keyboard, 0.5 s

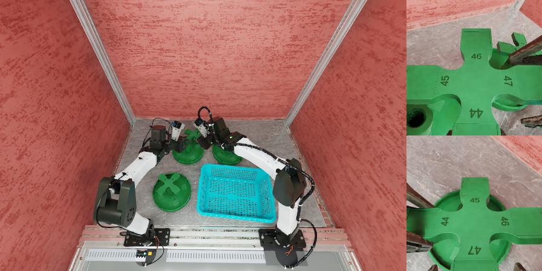R -14 667 530, -58 61 54, 65 -6 76, 59. L -81 682 524, 69 43 58, 71 -29 -64, 32. Camera 878, 0 77 63, 100 0 0

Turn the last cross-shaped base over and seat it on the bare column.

R> x1 L> f1 x32
